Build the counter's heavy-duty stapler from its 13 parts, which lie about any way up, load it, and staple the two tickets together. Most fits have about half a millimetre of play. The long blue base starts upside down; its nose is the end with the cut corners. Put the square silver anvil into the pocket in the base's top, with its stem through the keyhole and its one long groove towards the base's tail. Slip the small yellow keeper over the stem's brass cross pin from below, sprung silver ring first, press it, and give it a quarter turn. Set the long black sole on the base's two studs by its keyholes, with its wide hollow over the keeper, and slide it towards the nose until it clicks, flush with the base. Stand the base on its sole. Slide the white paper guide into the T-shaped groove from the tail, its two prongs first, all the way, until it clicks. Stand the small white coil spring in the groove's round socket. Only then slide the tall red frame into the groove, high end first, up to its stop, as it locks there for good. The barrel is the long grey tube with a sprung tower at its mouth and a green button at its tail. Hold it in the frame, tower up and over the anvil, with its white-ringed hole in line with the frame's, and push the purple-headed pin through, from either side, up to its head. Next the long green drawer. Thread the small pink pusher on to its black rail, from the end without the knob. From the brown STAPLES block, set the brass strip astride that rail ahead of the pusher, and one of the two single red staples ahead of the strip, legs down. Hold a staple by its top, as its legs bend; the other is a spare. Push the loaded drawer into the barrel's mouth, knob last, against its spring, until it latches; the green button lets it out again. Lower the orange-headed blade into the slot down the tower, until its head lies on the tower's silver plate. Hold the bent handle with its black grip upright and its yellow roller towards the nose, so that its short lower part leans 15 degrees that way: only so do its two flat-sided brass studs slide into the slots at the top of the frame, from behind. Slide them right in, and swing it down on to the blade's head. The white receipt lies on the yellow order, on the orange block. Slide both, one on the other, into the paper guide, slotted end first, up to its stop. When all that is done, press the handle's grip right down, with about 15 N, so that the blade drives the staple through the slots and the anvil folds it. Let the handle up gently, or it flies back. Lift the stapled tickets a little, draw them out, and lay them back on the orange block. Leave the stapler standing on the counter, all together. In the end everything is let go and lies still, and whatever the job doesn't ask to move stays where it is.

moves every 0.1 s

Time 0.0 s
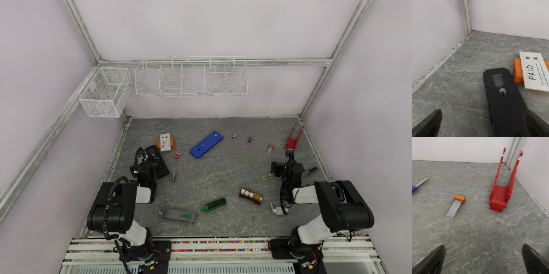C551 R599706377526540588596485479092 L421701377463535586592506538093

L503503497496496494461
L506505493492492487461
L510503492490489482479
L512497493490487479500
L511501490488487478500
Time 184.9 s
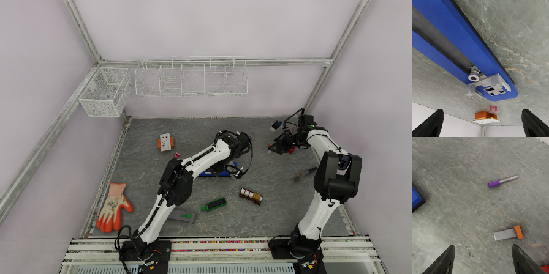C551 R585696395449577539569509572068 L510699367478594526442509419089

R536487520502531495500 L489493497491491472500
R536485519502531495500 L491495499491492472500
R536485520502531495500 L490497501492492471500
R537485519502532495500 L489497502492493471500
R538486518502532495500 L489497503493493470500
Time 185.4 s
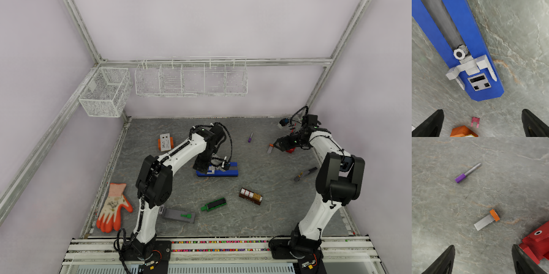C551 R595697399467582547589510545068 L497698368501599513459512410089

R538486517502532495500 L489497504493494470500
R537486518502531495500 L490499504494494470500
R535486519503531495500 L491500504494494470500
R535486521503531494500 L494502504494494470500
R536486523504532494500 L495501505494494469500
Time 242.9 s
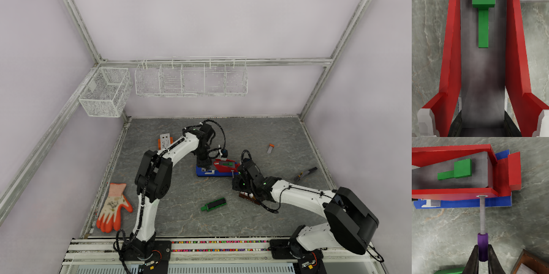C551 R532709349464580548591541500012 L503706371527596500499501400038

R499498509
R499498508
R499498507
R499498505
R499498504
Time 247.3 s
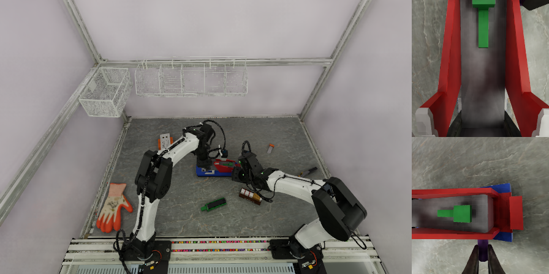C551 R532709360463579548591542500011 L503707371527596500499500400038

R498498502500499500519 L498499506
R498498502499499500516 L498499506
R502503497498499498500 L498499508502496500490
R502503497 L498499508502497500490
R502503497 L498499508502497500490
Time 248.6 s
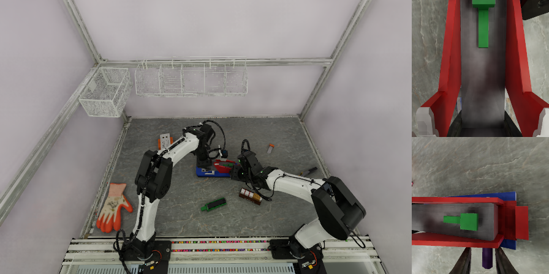C551 R531708361462579549591542502029 L503707370528596499498499400038

R501502498 L501499506
R501501499 L501499505
L500499504
L500499504
L500499504
L500499503
L500499503
L500499503
L500499503
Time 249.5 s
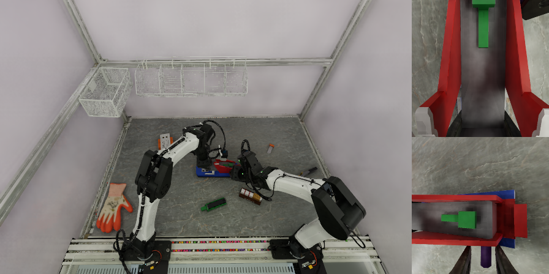C551 R531708361463579548591542501029 L503706370527596498499499400038

L500499503
L500499503
L500499503
L500499503
L500500501
L500501500500500500490
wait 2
L500501500500500500518
L500501500500500500518
L500501500500500500517
L501501497
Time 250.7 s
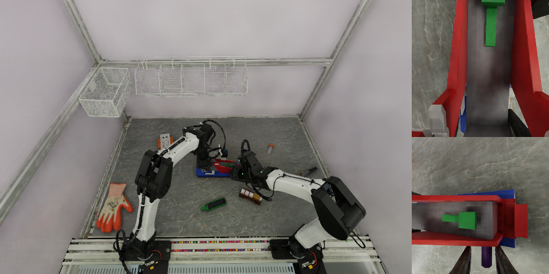C551 R531708361463579548591542501029 L502707371527596500501500400054

L501501496
L501501496
R504494493499500500500 L497492494497503500500
R509488487499499499500 L493483492497503500500
R509473485497498502500 L486477492498504501500
R506460486496497506500 L479473493500504501500
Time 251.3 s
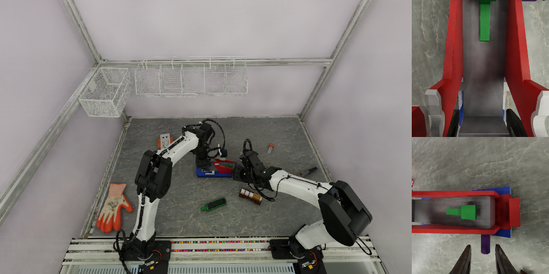C551 R533705359463580548591542501029 L501705370525597498499498400054

R503465489495496507500 L480474494501503501500
R497462490493494510508 L472472494504505501500
R495462488491492512508 L464470493506506503500
R494458488490492513505 L456472491507507504500
R492454488490491515500 L450477490506508506500
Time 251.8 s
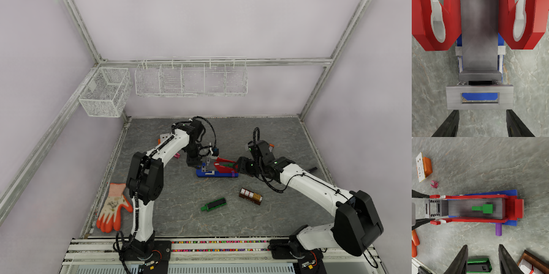C551 R534690359453578542586552499037 L491700370523597499496500400054

R489455487490491516500 L449482490506509507500
R489459487489491516500 L451485491505510508500
R487462487489490516500 L451486493505511509500
R486463488488491517500 L451486496506512509500
R485467490488491517500 L451487496506512509500
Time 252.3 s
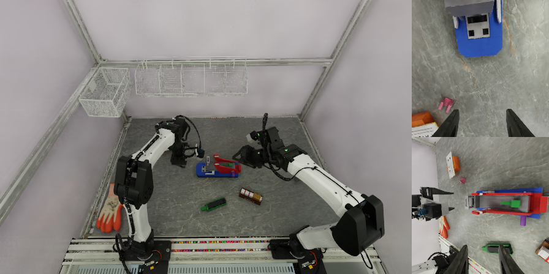C551 R531672359436569532573568500037 L471697371514599504487506401054

R483472492487491517500 L451490500506513510490
R482474494487491518500 L452491504506514512490
R481473495488491518500 L454493507506514512493
R479471497489490520500 L458497513505516514500
R477469499489489522500 L461501520505518516500
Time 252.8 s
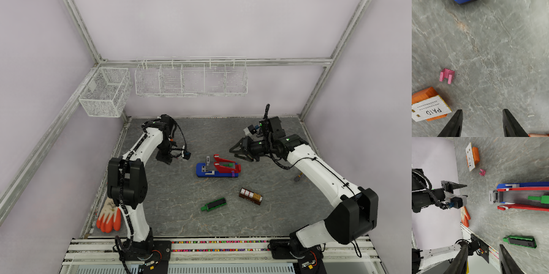C551 R526662361421559520559581496037 L454697374502600509473509404046

R481476498491490518500 L472501519504515514500
R480479499491490519500 L486508526503516515500
R479479499490489521500 L495512531502517517500
R477481502489488524500 L508515534501516518500
R477483503490488525500 L518515532500515517500
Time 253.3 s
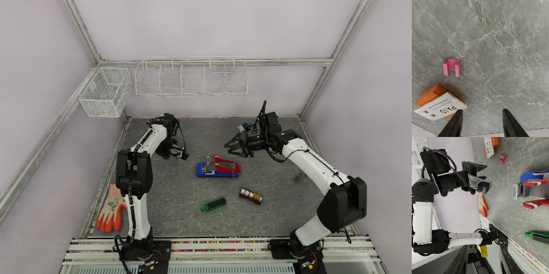C551 R520658364410543507542590488037 L451704386486598511455504411046

R481485501492490521500 L518509521500511513500
R482489498493489520500 L516504515501507510500
R483496496492489519500 L513501511501505507500
R484502496491489517500 L512500511501503506500
R486506496491490516500 L508503508500502504500
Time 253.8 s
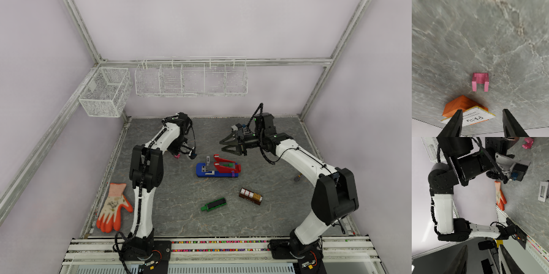C551 R514658366403524498524595482037 L459708394480597516447503415046

R488504496493490515500 L505505503499502503500
R490503495495491514500 L502505500
R491502495497491512500 L500503501
R493502494498493510500 L498503500
R494502494499494507500 L497504499
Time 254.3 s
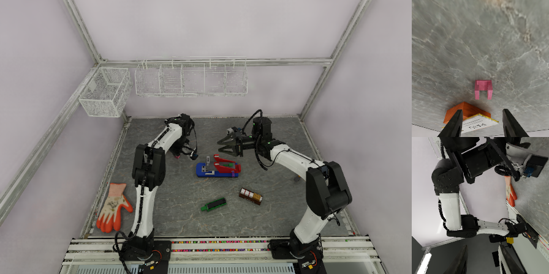C551 R512661368401511493512596476037 L460710394479597515446501416046

R495504494500495506500 L495505499
R495506494500495504500 L495507497
R496507493500495503500 L495507496
R496506492499495502500 L496504496
R497505491499495501500 L497501497
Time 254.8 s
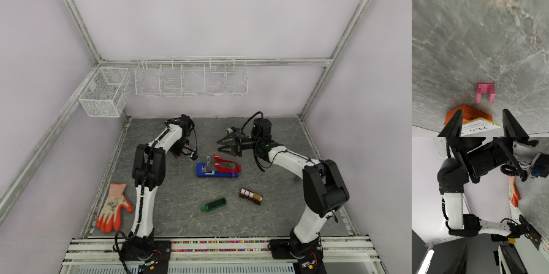C551 R511661368401507492509597476037 L460712394479596516446502416046

R497505491499496501500 L496501496
R498506491499496501500 L496501495498501502500
R498506492499496501500 L497501496
R498505493499496500500 L498500497
R499503496 L498499497
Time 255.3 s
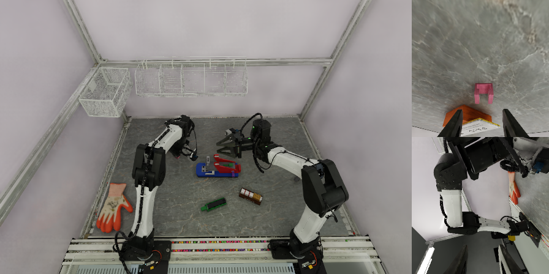C551 R511662367401506489509597476037 L460712394478596515445501416046

R499502498 L499499498
L499499498
hold
hold
hold
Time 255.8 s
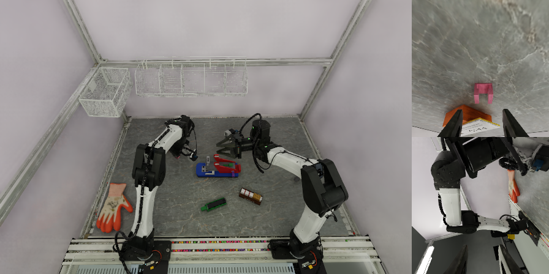C551 R511662366401506488509597476037 L459712394478596515445501416046

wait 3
R500498501
R500498501
R500498501
R500498501 L500504503
R500498501 L500507504501499499500
R500498501 L499510505
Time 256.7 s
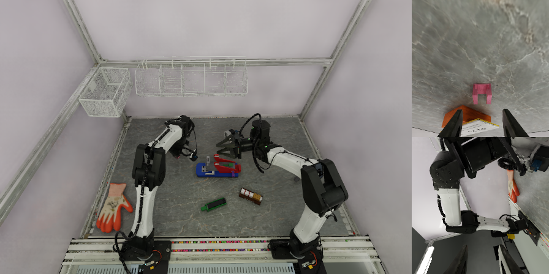C551 R511663366401507488510596475037 L459713393477596514445500416045

R500498501 L499513506
L500511506
L500512506
L500515504
L499518502
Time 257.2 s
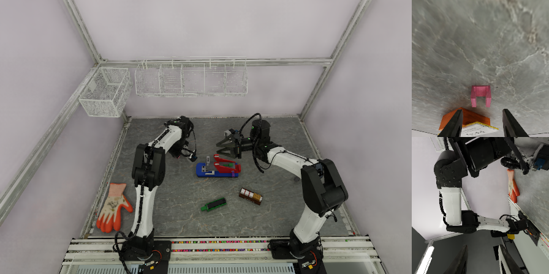C551 R511662366401507488509597476037 L458714394477596515446500416045

L499516503
L500513504
L501509506
L501508505
L501509504
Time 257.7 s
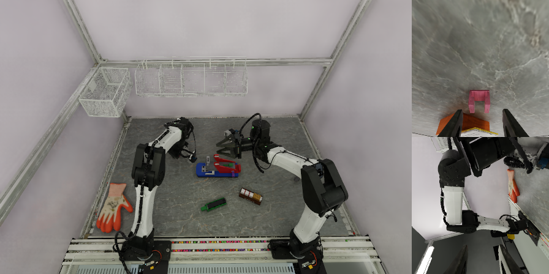C551 R511662366401507488509597476037 L458716394477596515446500416045

L501509504
L500508503
L500505502
hold
hold
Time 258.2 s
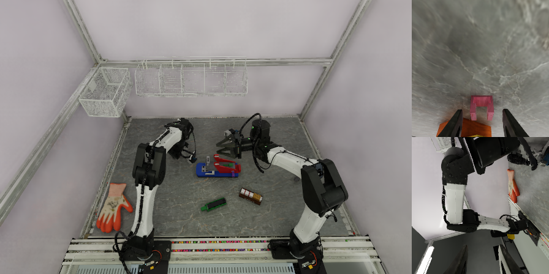C551 R511662366401507488509597476037 L458718394477596515446500416045

hold
hold
L501500500499500500460
L501500500499500500460
L501499500499500500474
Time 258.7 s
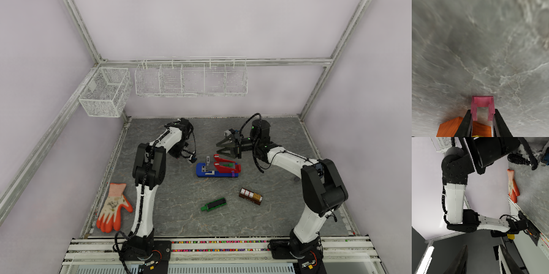C551 R511662366401507488509597476037 L458718395477596515446500416023

L501499501500500500478
L501499502500500500478
L501499501500500500478
L501490500
L501482498500500499490
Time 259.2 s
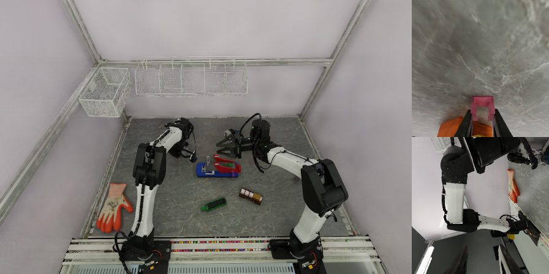C551 R511662366401507488509597476037 L458717395477596515446500416023

L507469498505499495490
L512458497510499491490
L514452496512499489490
L517441493516498486490
L519439494518498484490
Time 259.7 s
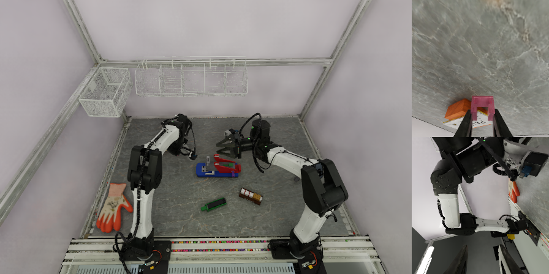C551 R511662366401507488509597476037 L460707393485597521447510416023

L519445492517497485490
L521447491518498484490
L523448490519498483490
L523454490517499484490
L526451491520499483490
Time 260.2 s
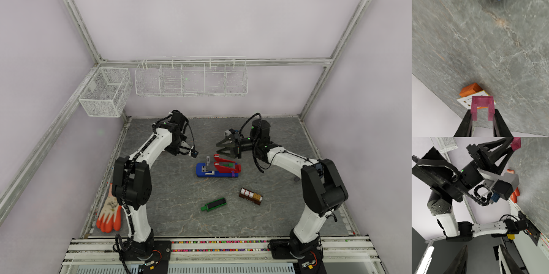C551 R511662366401507488509597476037 L464693388497594534451529417023

L527450491521498481490
L524458492518498484490
L526454492521498482490
L528452491524498481490
L523461492519498484490
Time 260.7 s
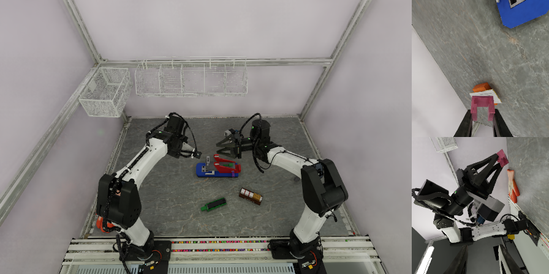C551 R511662366401507488509597476037 L471681381511585551459551424023

L526456493522498482490
L527455494524497480490
L530458486526497478490
L532453485528497477490
R496499501500501500500 L532451488530496475490
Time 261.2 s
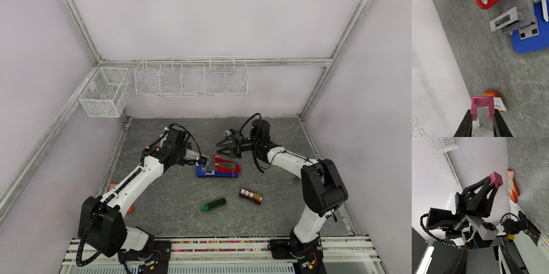C551 R511662366401507488509597476037 L480673372524571566470570436023

R491499502 L531452490531495474490
R487500501 L529456489530494473490
R485501500500501500500 L527457490530494473490
R489503500 L519457497525494476490
R492505500 L515456499525494477490
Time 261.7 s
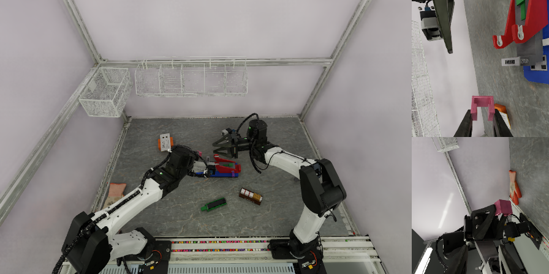C551 R507661366401506489509597477037 L490671365535550579485587452023

R493505500 L513457499524495478490
R493506500 L513461495522496479490
R493507499 L511462495520496481490
R496507500 L508462497518496482490
R497506500 L506465497516497484490
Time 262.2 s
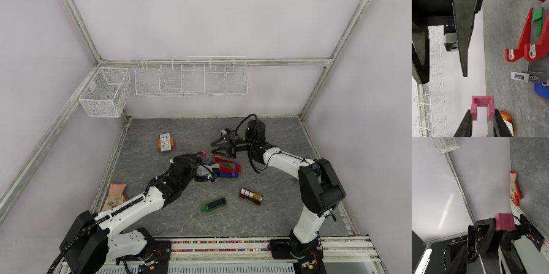C551 R505661366401506489509597478037 L494670363538536585494593463023

R498506500 L505468496515498485490
R498506500 L504471495513499486490
R498506500 L505472495513499486490
R499506499 L503471496512499487490
R499504499 L502470498511499487490
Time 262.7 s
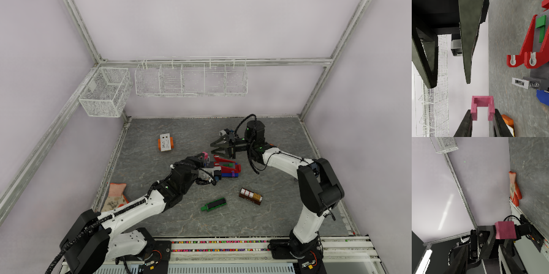C551 R504662366401507490509597477037 L496670362540530587498595468023

R500502499 L500471499509498488490
R500502499 L500472499509498489490
R501502499 L500474498508498489490
R501502499 L500474498508499490490
R501502499 L500476498507499490490
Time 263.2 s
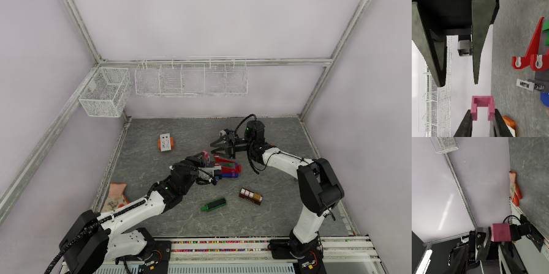C551 R504662366401507490509597477037 L496667361540525588502596471023

R501502500 L499479500506499492490
R500502499 L501485500505500494490
L501493500503500497490
L501498500
hold
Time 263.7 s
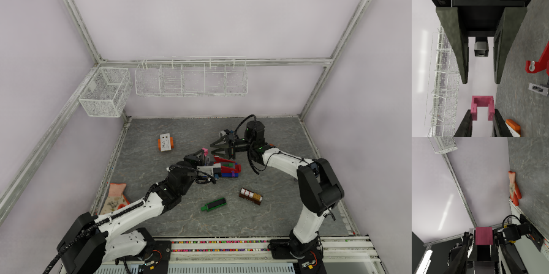C551 R504663366401507490509597476037 L496662361541518590509597476023

hold
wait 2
R495500500
R492501500501499499500
R490501500
R490500501
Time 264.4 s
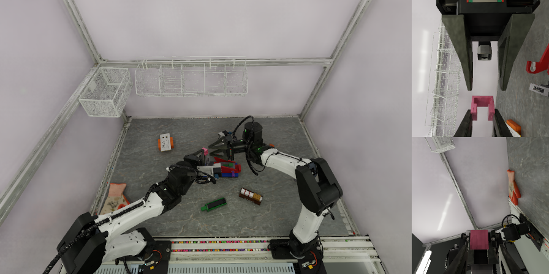C551 R502664365401508488510596475037 L496662361541518590509597477023

R491497502
R490494502
R490493502
R492492503
R493492502
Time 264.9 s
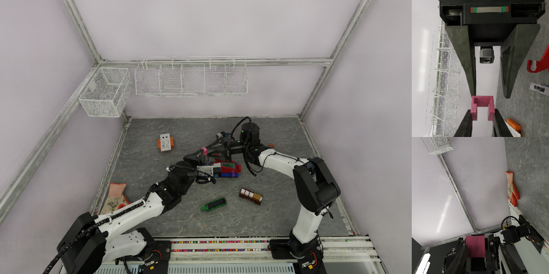C551 R500665365401509490511596475037 L496662361540518590509597477023

R495491501502498501500
R495491501502498501500
R496491500502498501500
R497492499
R497493499
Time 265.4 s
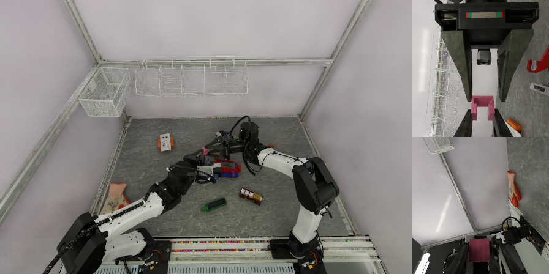C551 R499664365401508489511597476037 L496662361540518590509597477023

R499496499
hold
R502501501
R502501501
R502501501
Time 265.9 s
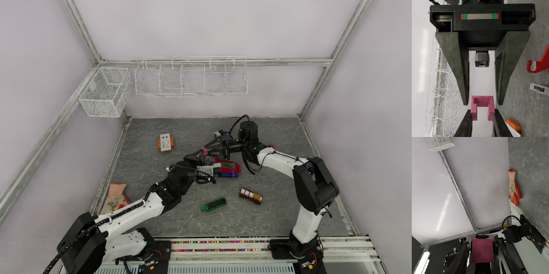C551 R498663364401508488511597476037 L496662361540518590509597477023

hold
hold
R502500502
R503500503
R503500502
R503500503
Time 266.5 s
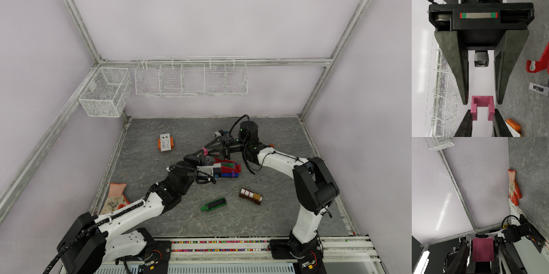C551 R499663364401508487511597477037 L496662361540518590509597477023

R502500502
hold
hold
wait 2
R500500501500500500462
R500500501500500500462
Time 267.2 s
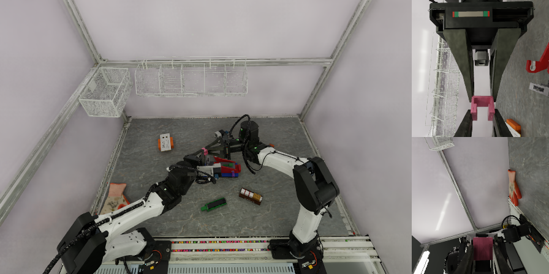C551 R499663365401508487511597477023 L496662361540518590509597477023

R500500501500500500477
R500500501500500500477
R500500501500500500477
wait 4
L500500500500500500520
L500500500500500500520
L500500500500500500518
hold
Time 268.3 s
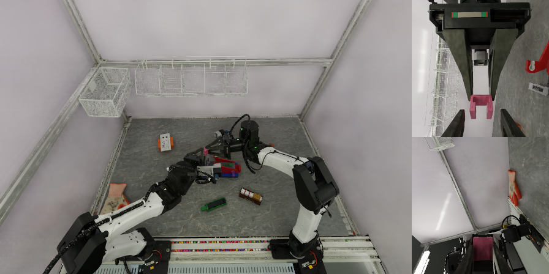C551 R499663365401508487511597477023 L496663361540518590509597476041

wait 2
L494500492499499501500
L489501483499498501500
L487500478
L487498478499498499500
L490496484495497497500
